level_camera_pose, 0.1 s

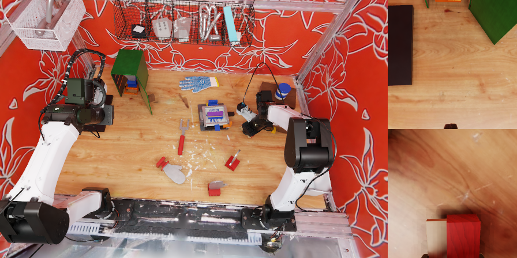R 270 835 485, -14 96 22, 82 -1 58, 35. L -299 640 431, 2 82 58, 100 0 -4, 0. Camera 857, 2 86 50, 100 -2 0
R568709371486596522582499558035 L425660358502582558600500496000

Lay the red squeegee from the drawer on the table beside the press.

R567712370487597520583500556025
